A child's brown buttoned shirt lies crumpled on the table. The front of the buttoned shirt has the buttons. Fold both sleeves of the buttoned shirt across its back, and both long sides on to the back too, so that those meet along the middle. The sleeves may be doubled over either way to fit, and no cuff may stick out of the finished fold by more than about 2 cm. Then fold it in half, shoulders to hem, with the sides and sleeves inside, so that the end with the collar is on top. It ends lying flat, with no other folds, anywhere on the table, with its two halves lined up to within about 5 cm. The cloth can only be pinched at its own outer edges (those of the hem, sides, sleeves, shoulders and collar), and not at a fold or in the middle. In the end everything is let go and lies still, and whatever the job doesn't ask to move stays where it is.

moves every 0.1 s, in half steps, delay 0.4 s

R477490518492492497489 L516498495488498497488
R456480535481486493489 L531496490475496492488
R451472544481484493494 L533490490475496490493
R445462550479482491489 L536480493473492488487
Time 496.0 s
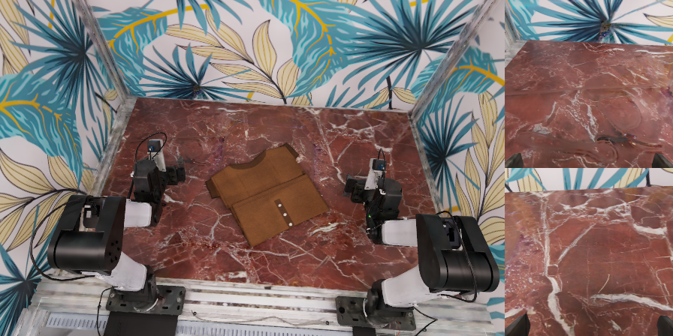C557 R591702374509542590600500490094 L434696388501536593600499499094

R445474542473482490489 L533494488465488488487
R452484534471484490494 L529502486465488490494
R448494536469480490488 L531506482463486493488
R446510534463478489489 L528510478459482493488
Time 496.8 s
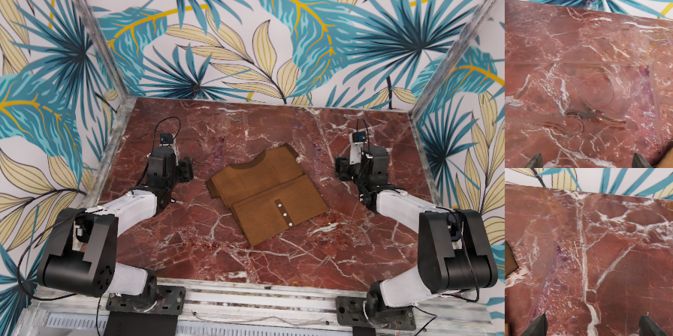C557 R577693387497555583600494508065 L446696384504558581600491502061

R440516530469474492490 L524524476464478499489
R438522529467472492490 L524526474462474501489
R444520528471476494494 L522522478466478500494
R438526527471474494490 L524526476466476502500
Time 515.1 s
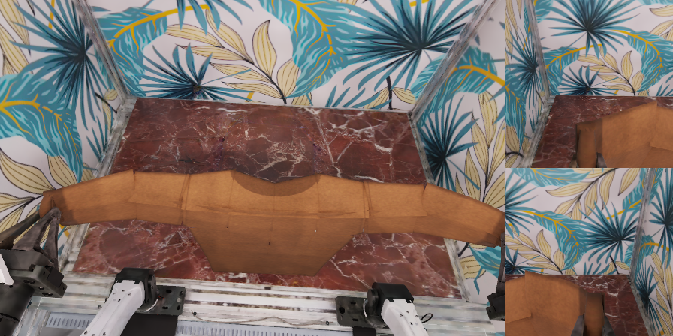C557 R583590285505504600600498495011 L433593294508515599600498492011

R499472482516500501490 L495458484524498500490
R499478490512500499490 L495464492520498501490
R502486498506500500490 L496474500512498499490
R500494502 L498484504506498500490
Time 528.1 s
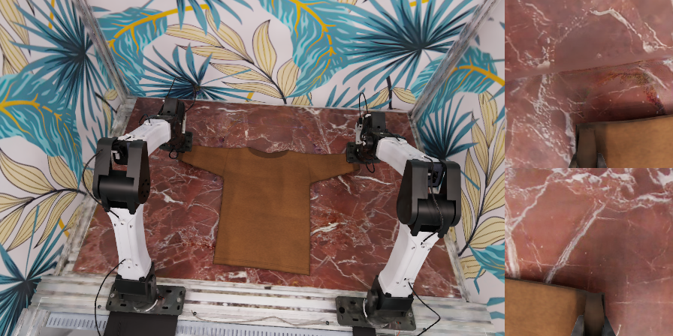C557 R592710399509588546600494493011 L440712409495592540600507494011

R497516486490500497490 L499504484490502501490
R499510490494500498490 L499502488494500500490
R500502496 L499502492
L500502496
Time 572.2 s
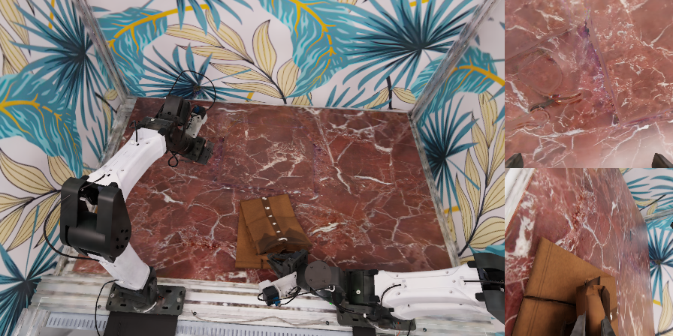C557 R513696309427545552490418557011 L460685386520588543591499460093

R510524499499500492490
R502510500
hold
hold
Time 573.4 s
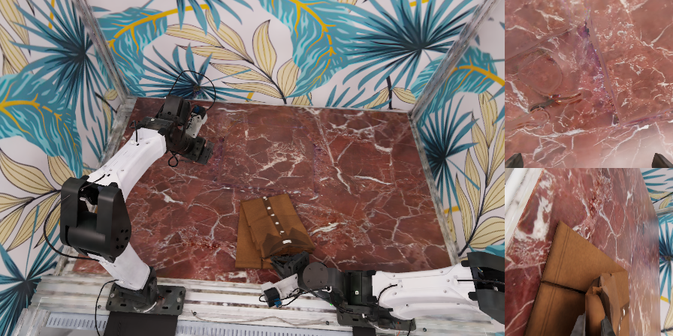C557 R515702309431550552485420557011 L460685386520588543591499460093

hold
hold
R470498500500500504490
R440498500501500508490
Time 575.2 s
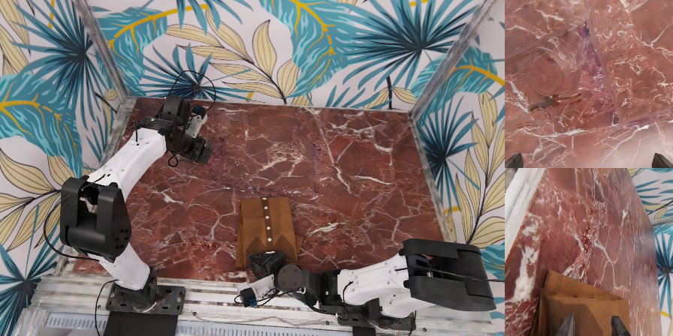C557 R500703309428546552489418557028 L460685386520588543591499460093

R546452495494502500510
R567456513488502497510
R576484523485502489506
R582510526479498483515
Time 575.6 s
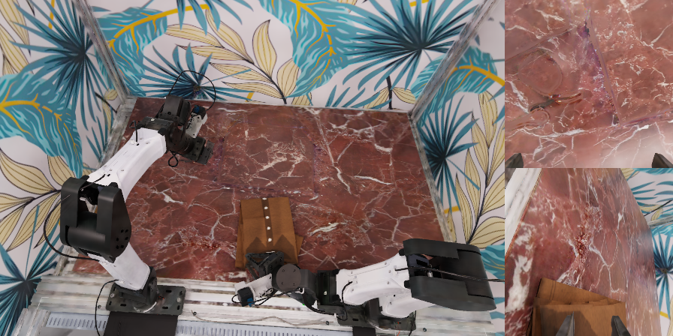C557 R499700309427544552491418557028 L460685386520588543591499460093

R584528520474492480515
R586528522470488480508
R562530503475486482500
R556526494475480482514
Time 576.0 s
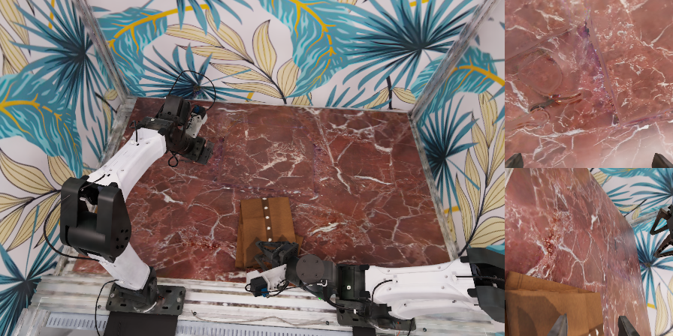C557 R506686312425538554502419559041 L460685386520588543591499460093

R554514494473478486514
R567498511471482490508
R548492497478482496500
R541496487476476496514
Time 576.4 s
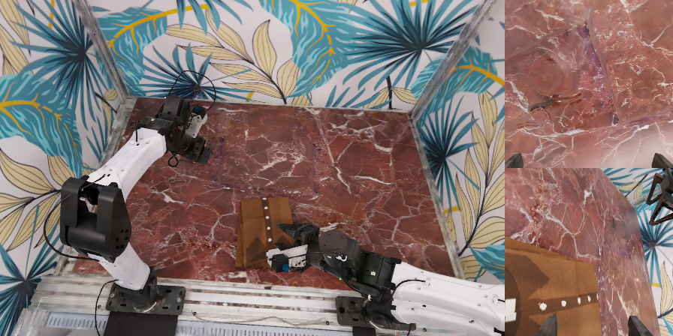C557 R518685320428545553503425566055 L460685386520588543591499460093

R545500485474472496514
R558494500472478496508
R539490489476476500500
R526498474476472502514
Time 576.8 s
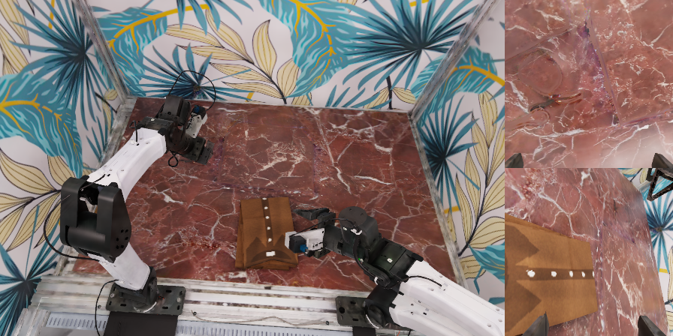C557 R529682327430550551503432573069 L460685386520588543591499460093

R520504468476474504514
R522498476478478504508
R516496477480480503500
R510496473482480505500
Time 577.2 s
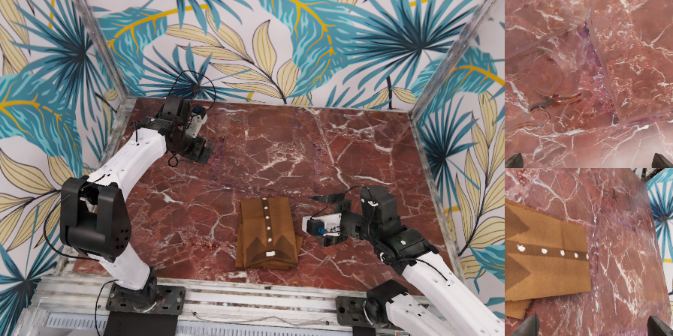C557 R539678333431555546502437578083 L460685386520588543591499460093

R508498471484482505500
R506498469484484507500
R504496474486486507500
R504498474484488507500
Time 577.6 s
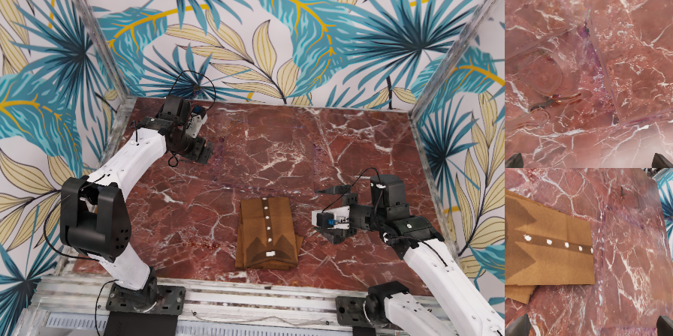C557 R544678335430559540499443582093 L460685386520588543591499460093

R504498476484488507500
R500498474486488507500
R496498470487488509500
R492500467489490509500
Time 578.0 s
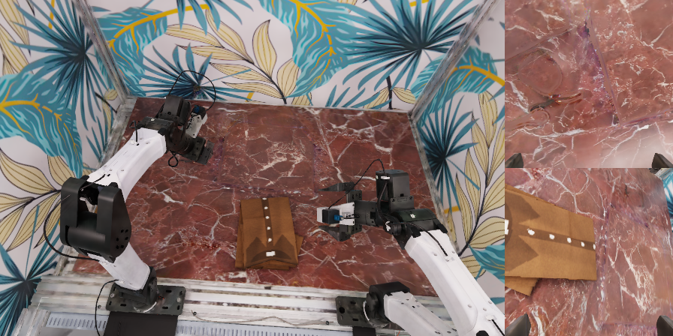C557 R547677336429560537497445584093 L460685386520588543591499460093

R492500469489490509500
R492500471489492509500
R492500471489492509500
R492500475490492507500
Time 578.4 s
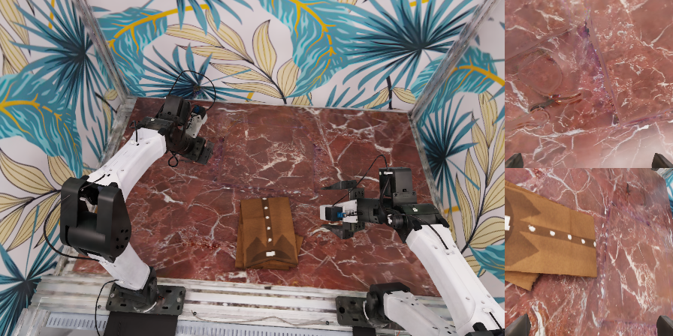C557 R548677336429561535496447585093 L460685386520588543591499460093

R493498480492494505500
R495498488496496502500
R498498494
hold
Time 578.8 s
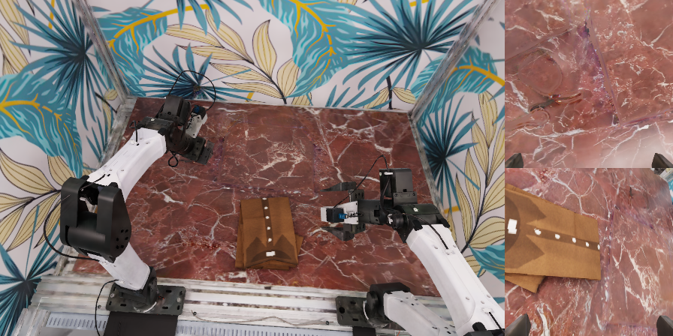C557 R548677334427560532495449586093 L460685386520588543591499460093

hold
hold
hold
R502518494489504489492
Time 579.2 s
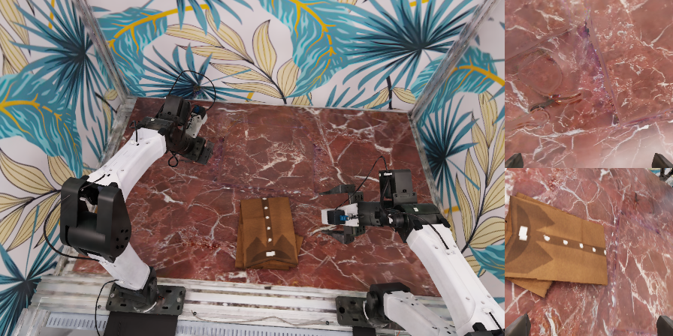C557 R547677332425560529494451587093 L460685386520588543591499460093

R501536486476506480492
R503554480466512468487
R508570477459516461491
R514576477459522455487
R520576478460524453491
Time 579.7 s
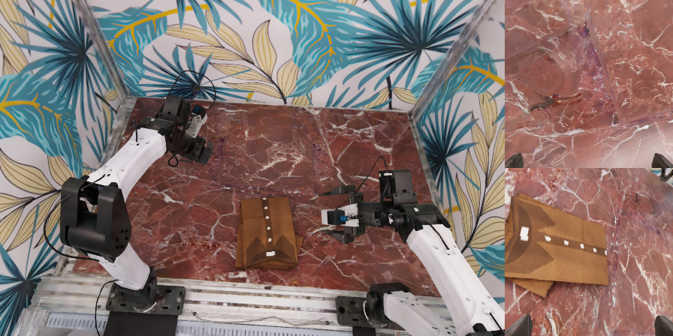C557 R546677332426561528493452588088 L460685386520588543591499460093

R523574480464528450488
R523574480466530450492
R525572480468530448490
R525572482472532446494
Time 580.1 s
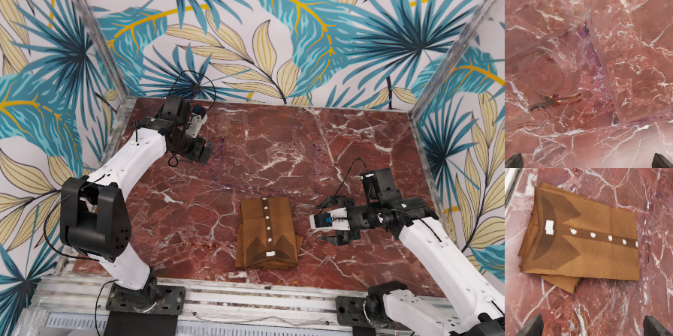C557 R544685327436575517488469594072 L460685386520588543591499460093

R525570484474534446500
R525568484478534443500
R522572492487530453500
R516576497493524462500
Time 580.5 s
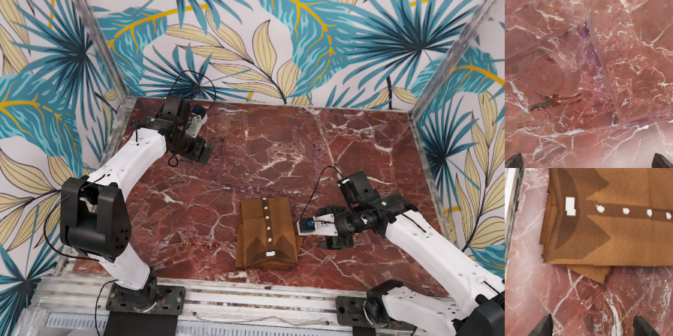C557 R544694322454589506491488599058 L460685386520588543591499460093

R508578503498518474500
R502584504501514482500
R494564504503510486500
R484542507505508490500
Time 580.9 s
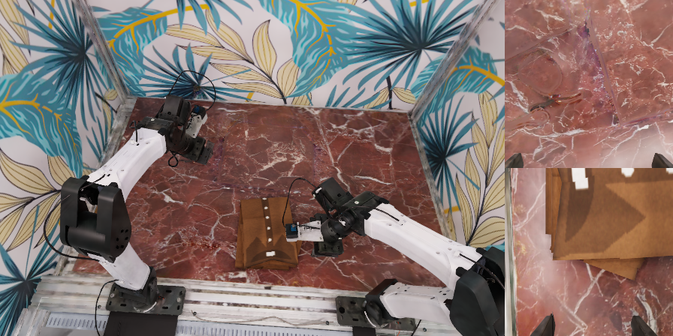C557 R544703319474597498500502600057 L460685386520588543591499460093

R479524510505506492500
R479518510505506492500
R479512512505506492500
R479508514506506494500
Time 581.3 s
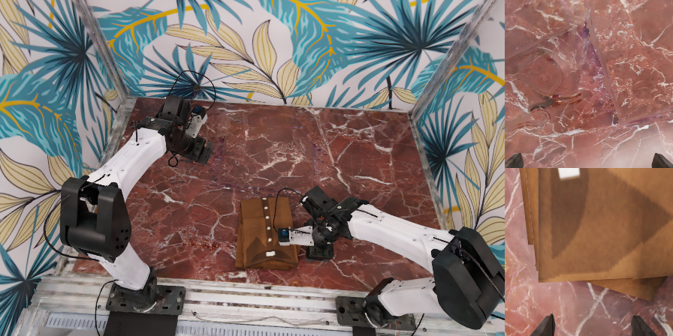C557 R542712318480598497504504600057 L460685386520588543591499460093

R485508513506506494500
R495512510505506492500
R497512510505504492500
R495512510503504492500
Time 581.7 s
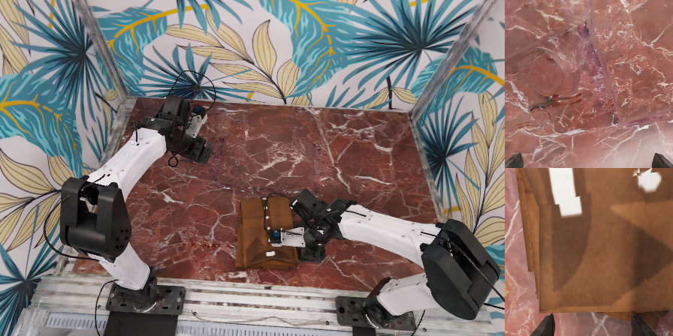C557 R537714318481598497505504600057 L460685386520588543591499460093

R491510511505504492500
R491510511505502492500
R497510508505502492500
R503510510505504492500
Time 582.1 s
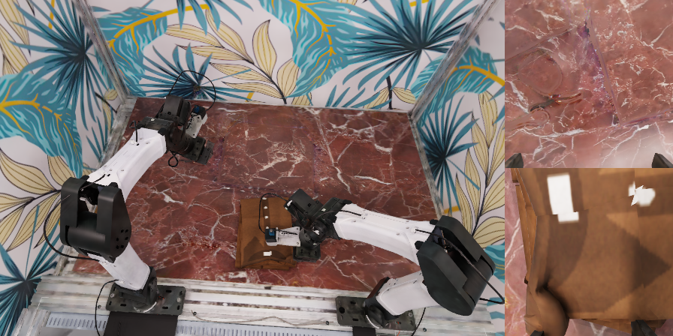C557 R534714319480598497506504600057 L460685386520588543591499460093

R507512510505504492500
R509512507505502492500
R509512507505502492500
R509512507505502492500
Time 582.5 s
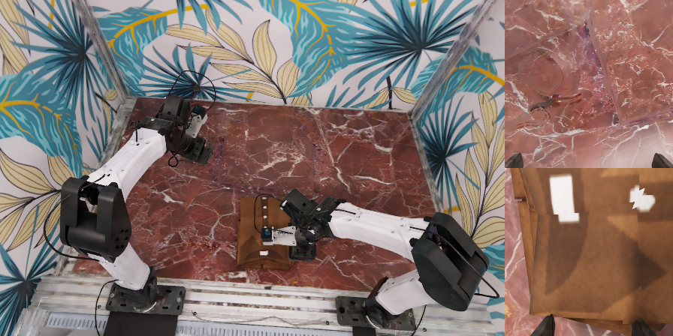C557 R532714319481598497505504600057 L460685386520588543591499460093

R509510507504502494500
R506508506
R504504502
R504502500
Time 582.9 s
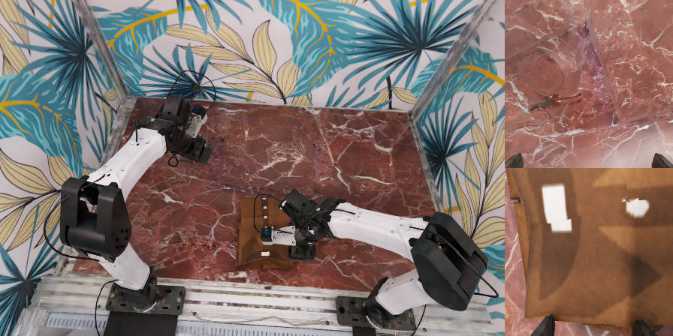C557 R532714319482598498506503600057 L460685386520588543591499460093

R504502498
R504502498
R502502498
R502502498
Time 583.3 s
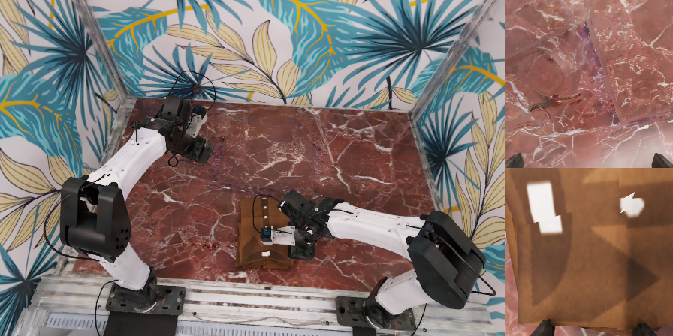C557 R532715320484599500507501600057 L460685386520588543591499460093

R502502498
R502502498
R502502498
R502502496
R502502496
R502502496
R502502498
R502502496
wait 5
R528488498
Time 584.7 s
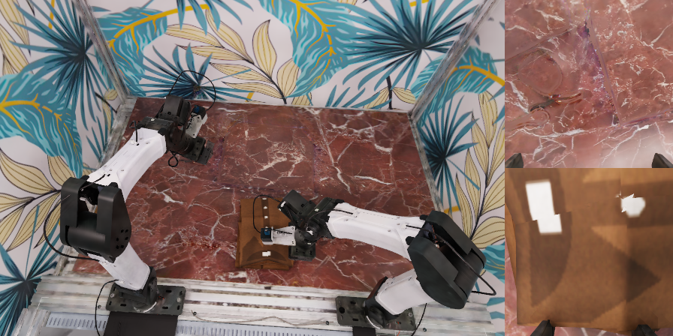C557 R532715320484599500507501600057 L460685386520588543591499460093

R556478498
R571440507503502512512
R571406513504502524512
R561380516504500534519
R557372512501498536513
R549362512501496538520
